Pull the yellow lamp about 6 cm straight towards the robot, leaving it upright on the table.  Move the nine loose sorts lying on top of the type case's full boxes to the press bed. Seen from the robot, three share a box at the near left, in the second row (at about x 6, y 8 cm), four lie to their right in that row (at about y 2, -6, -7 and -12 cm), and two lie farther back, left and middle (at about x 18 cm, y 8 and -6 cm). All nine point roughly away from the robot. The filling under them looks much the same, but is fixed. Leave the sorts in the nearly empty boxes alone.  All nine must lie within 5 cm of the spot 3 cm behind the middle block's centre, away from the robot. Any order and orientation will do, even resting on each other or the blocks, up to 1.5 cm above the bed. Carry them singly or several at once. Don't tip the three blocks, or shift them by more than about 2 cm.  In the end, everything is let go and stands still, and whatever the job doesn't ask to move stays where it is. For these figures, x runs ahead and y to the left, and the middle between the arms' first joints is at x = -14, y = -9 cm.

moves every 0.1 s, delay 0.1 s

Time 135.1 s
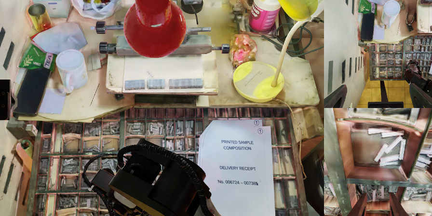C560 R486744308501598520599497511033 L421633330499590544600500502094

R499505500
R502506498499501499500
R505508497498501498500
R504508497498501498468
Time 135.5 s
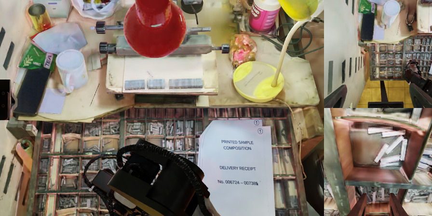C560 R486745308501598520599497511033 L421633330499590544600500502094

R504508497498501498468
R505505496498501498487
R506505496498501498500
R506505496498501497500
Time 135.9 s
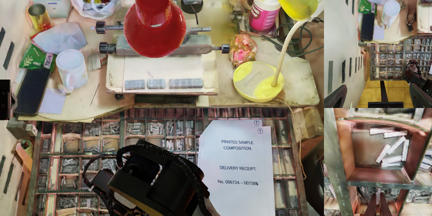C560 R485745309500598520599498510005 L421633330499590544600500502094

R506505496498500497500
R506505496498500497496
R506505496498500497496
R506505496498500497496
R506505496498500497496
R506505496498500497496
R506505496498500497496
R506505496498500497496
R506505496498500497496
R503495497499500499496
R500485498500500500496
R498467499501500501496
R496450500501499503496
R496427504506496505496
R500416505511492506496
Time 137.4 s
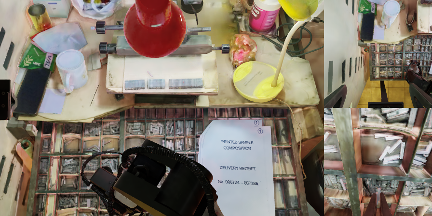C560 R482734310495597523599503510005 L421633330499590544600500502094

R509414506515488505496
R516417509518486503496
R521422515521484502496
R524427520522484502496
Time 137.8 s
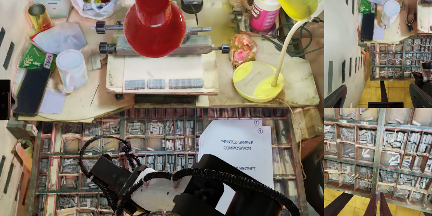C560 R482708312479591537597513522005 L421633330499590544600500502094

R527430525524484502496
R528432530525485502496
R529433532527484502496
R527433534528483502496
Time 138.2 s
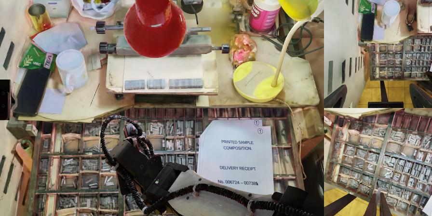C560 R490688322467578553592514536005 L421633330499590544600500502094

R524433536529481503496
R519432538530479504496
R516434543530478504496
R513434547531477503496
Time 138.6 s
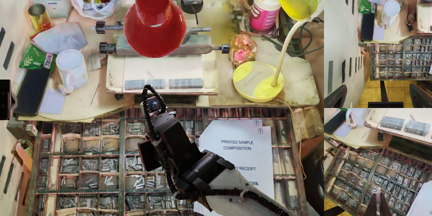C560 R501673336459563566588507547005 L421633330499590544600500502094

R504437557531477504496
R496434568532476505496
R488445576528479504496
R485454577523483503496
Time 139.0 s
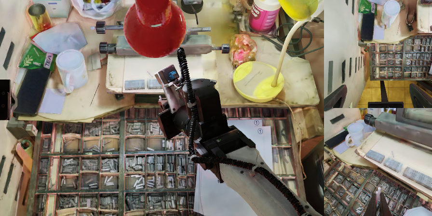C560 R506665356449551569581501559005 L421633330499590544600500502094

R483464569519486502496
R485472562516490502496
R489483547514492502496
R491492537512494501496
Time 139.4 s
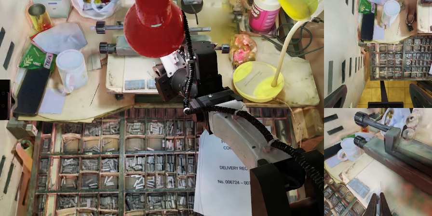C560 R501664377443545569576498565005 L421633330499590544600500502094

R494493524511495501496
R495489518511496502496
R497498506505498501496
R499511495497500499496
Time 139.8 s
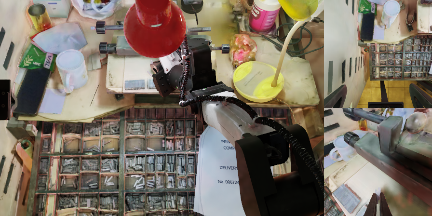C560 R500670380442545568575498566005 L421633330499590544600500502094

R499511494496500499496
R501510495497500499496
R501505498
R501503499
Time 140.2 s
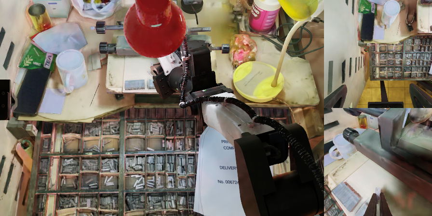C560 R500672379443547567575499566005 L421633330499590544600500502094

R501503499
R501503499
R501503499
R501502499
R501502499
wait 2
R501510500498500499496
R501518501496500499496
R501516501496500499514
R501511500497500499513
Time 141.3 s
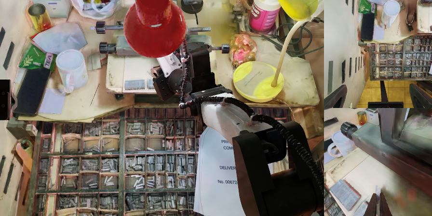C560 R500676379443550565575500566007 L421633330499590544600500502094

R501493500502500500510
R501484499503500501500
R501472498506500501500
R501460497509500502500
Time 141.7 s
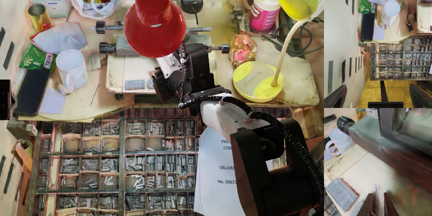C560 R500676379443550565576500565017 L421633330499590544600500502094

R501461490509500502500
R501463484508500502500
R501470470507500502500
R500475458506500501500
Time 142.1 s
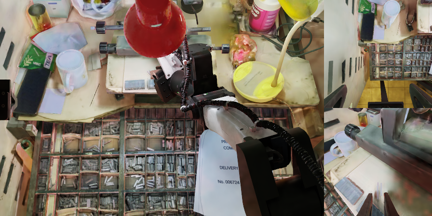C560 R501672375443548567576499565017 L421633330499590544600500502094

R497479442503501500500
R495477434502503500500
R493484431496507497500
R493496431490510494500
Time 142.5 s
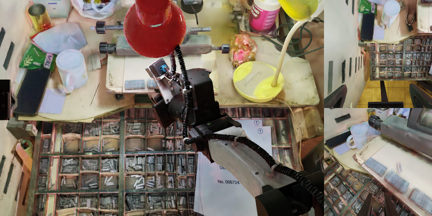C560 R499670353443550565575498566017 L421633330499590544600500502094

R493510439484514492500
R495523444480517490500
R496533452478519488500
R496534458479520488500
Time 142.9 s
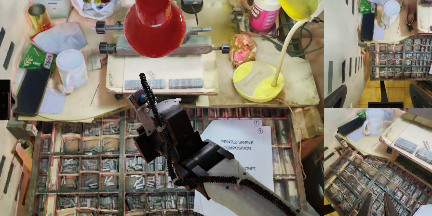C560 R492675333453566559579501561017 L421633330499590544600500502094

R493533469481520489500
R487531477482520489500
R483531484483520490500
R480530486483520491500
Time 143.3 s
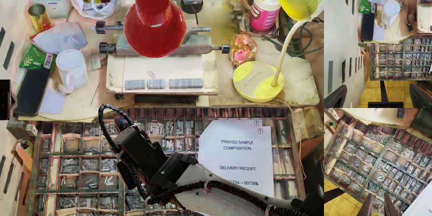C560 R486688321472584547587501550017 L421633330499590544600500502094

R481533487483519491500
R481535486483518491500
R482540484482517490500
R481544483481517490500
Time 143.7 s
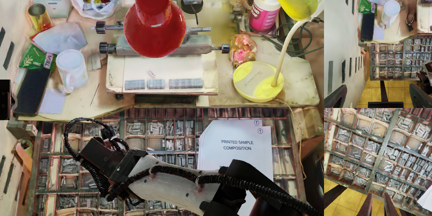C560 R478702316488593534593499536017 L421633330499590544600500502094

R482552481480516490500
R483557479480515491500
R489556480483512492500
R492553481486509494500
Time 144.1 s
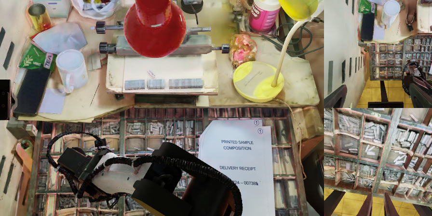C560 R472721312502598518597494523017 L421633330499590544600500502094

R494542486491506497500
R492534491496503500500
R490523496498502502500
R490515499500501503500
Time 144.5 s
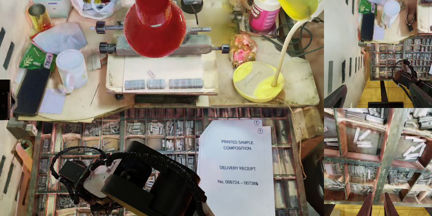C560 R472734308507599511598490519017 L421633330499590544600500502094

R492508499
R494503499
R496501498
R498501497
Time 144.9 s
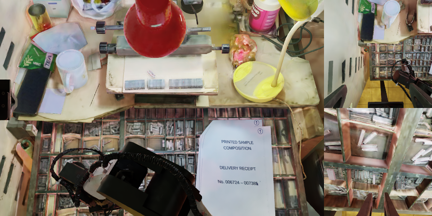C560 R471736309505599512598493519017 L421633330499590544600500502094

R499501496
R500501496
R500501496
R500501496
R500501496
R500501496
R500501496
R500501497
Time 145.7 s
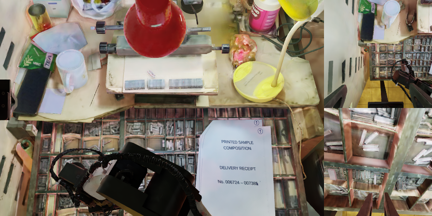C560 R470737308505599512598493519017 L421633330499590544600500502094

hold
R501499499
R502499499
R502499499
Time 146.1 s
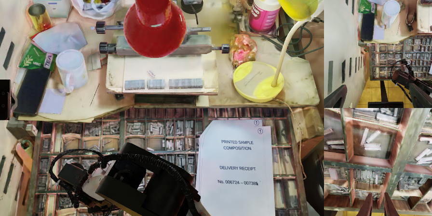C560 R470737308504599512598494519017 L421633330499590544600500502094

R503499499
R503500499
R503500499
R502500499
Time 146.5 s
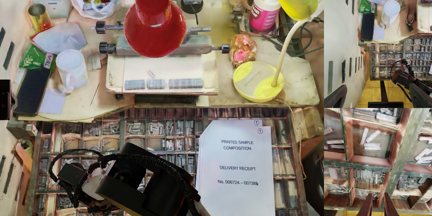C560 R470737308505599511598493519017 L421633330499590544600500502094

R502500499
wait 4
R497506501500500501500
R492513503501500503500
R491517504502500504500
R490517505502500505500
R489514507503500506500
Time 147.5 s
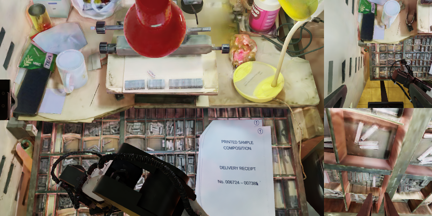C560 R470741308506599510598492519017 L421633330499590544600500502094

R491513508503501505500
R493512508503501505500
R494509508503501504500
R496507507502501503500
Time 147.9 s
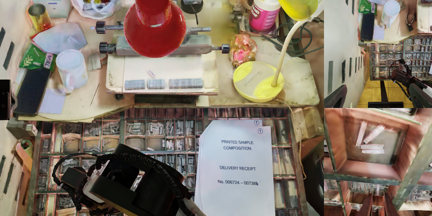C560 R469744308504599511598494519017 L421633330499590544600500502094

R498506507502501503500
R501509506502501501500
R504511504
R505510503501501500484
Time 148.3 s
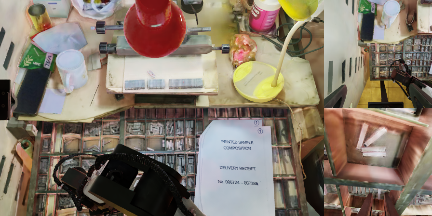C560 R469745308504599512598494519017 L421633330499590544600500502094

R505509503501501500484
R507510502501501499495
R507509502
R507509502
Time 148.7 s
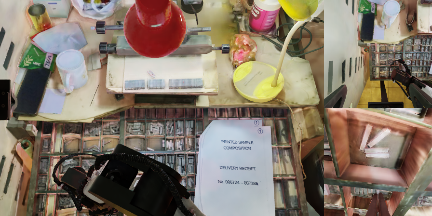C560 R468745308502599512598496519002 L421633330499590544600500502094

R507509502
R507509502
R507509502
R507509502
R507509502
R507509502
R507509502
R507509502
R507509502
R504497500500500499499
R500485499
R499467500501500501499
R498449502501500503499
R496423507508496508499
R498406511514493512499
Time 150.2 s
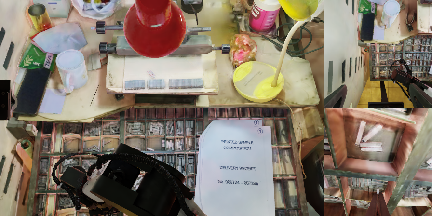C560 R469737308502599511598496518002 L421633330499590544600500502094

R508403515519490513499
R514408520523487512499
R522417526526486511499
R525423531528486511499
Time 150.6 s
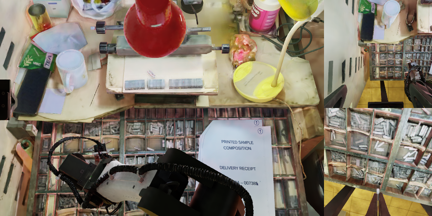C560 R471710310486596525596507528002 L421633330499590544600500502094

R527426537530486511499
R526425542533486513499
R525424546535485514499
R526423547536485514499
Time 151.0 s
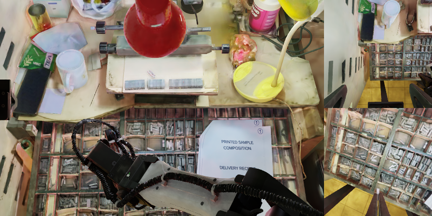C560 R483692318472586542591510541002 L421633330499590544600500502094

R527423549537484513499
R527423548537483513499
R526425551537482511499
R525425553537481510499
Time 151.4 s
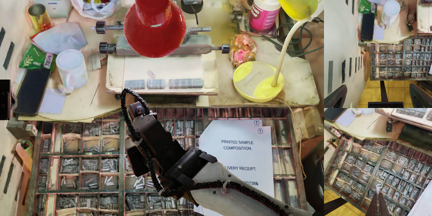C560 R496675333460569560587507549002 L421633330499590544600500502094

R519430561537479509499
R514432568537479508499
R501438577534481507499
R492444584530483505499
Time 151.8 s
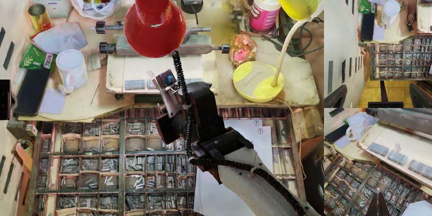C560 R506667353450556566581503558002 L421633330499590544600500502094

R488454579526486504499
R489462572523489503499
R492474555520493503499
R494483544518494502499
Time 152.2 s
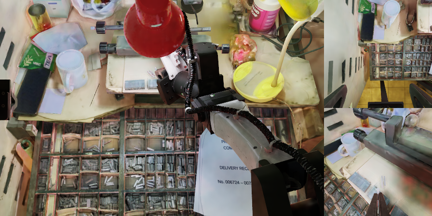C560 R502666375443549566576501565002 L421633330499590544600500502094

R496485530517496502499
R498482523517497502499
R499491510510499501499
R500504499503501499499
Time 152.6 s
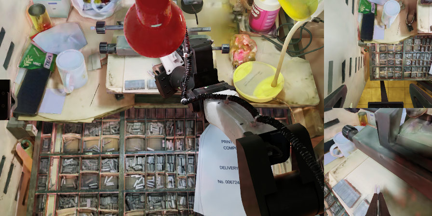C560 R501672379442549565575501566002 L421633330499590544600500502094

R501504498
R504503500503501499499
R503498502504501500499
R502495504505501500499
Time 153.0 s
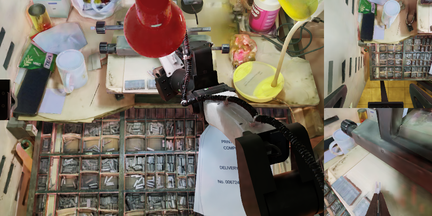C560 R501674378442551564575502566002 L421633330499590544600500502094

R503495504506501500499
R503495504506501500499
R503495504506501500499
R503493505506501500499
R503493505506501500499
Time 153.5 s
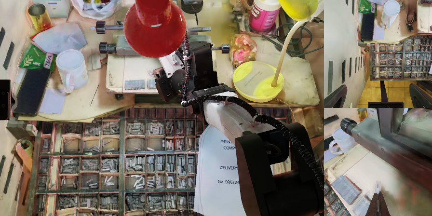C560 R502675378443552563575502566002 L421633330499590544600500502094

R502491506506501500499
R502491506506501500499
R502491506506501500499
R502491506506501500499
R502491506506501500499
R502491506506501500499
R501491506506501500499
R501491505506500501499
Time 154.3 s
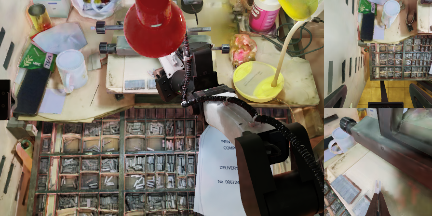C560 R502675378443551564575501566002 L421633330499590544600500502094

R501492504505500501499
R501494503504500501499
R500494502503500500499
R500494502
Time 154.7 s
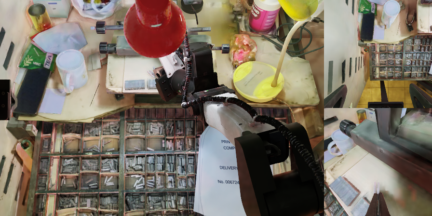C560 R502674379443550565575500566002 L421633330499590544600500502094

R501494502
R501494502
R501494502
R501494502
R500498502
R500501502501500500499
R500501502501500500527
R500503501500500500527
R500494501502500500518
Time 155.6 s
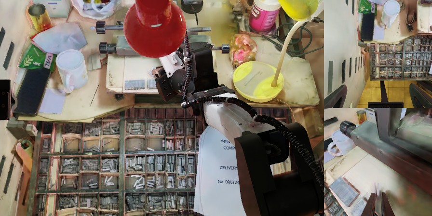C560 R502674379443550565575500566028 L421633330499590544600500502094

R500485500505500501500
R501473499507500501500
R502462498510500502500
R501463491509500502500
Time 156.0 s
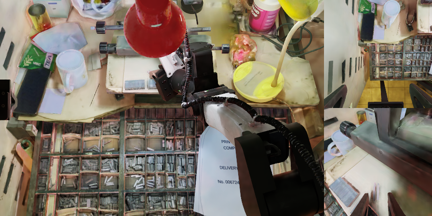C560 R502673379443549566575500566028 L421633330499590544600500502094

R501466484509500502500
R499474469507500501500
R497481456505500501500
R490486440503501501500
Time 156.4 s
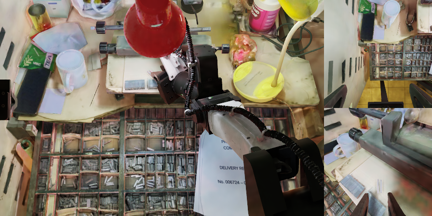C560 R503670371443547567576497565028 L421633330499590544600500502094

R486487431501503500500
R481494430495508499500
R480503432489513497500
R481518441483518495500
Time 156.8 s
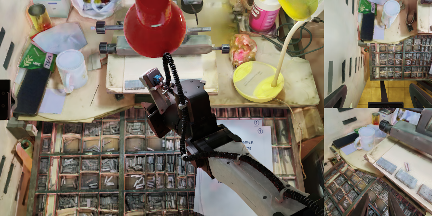C560 R494667347443548567575497566028 L421633330499590544600500502094

R484532446478522492500
R487540456476524491500
R486540464477525490500
R482538476478526490500
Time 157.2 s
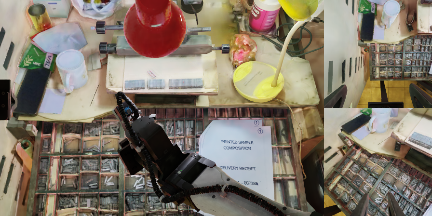C560 R484678328456567560582502557028 L421633330499590544600500502094

R478534481479526491500
R477534484480525492500
R477535484480524491500
R477539483480523491500
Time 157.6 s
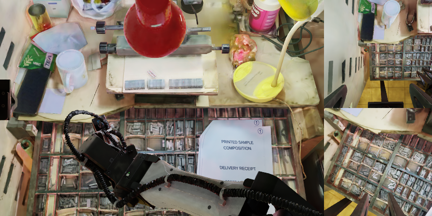C560 R471689322473582551591504541028 L421633330499590544600500502094

R477542481479522490500
R479547479479522489500
R480551477478521489500
R482559474477519489500
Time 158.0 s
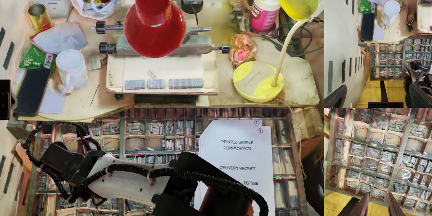C560 R459704318488591539597503523028 L421633330499590544600500502094

R484565472476518489500
R491565474480515490500
R496561476484512491500
R503550479489508492500
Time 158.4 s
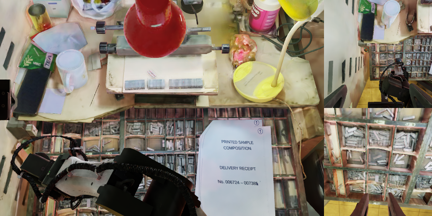C560 R451725313499597524600499509028 L421633330499590544600500502094

R503541483493505494500
R503528487495503496500
R500520491497502498500
R500511493498502499500
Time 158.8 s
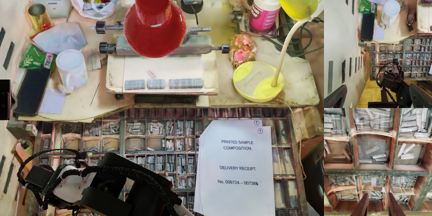C560 R452735310503598519600496506028 L421633330499590544600500502094

R500506494498502499500
R502505493497501498500
R504505492497501497500
R505505492497501496500
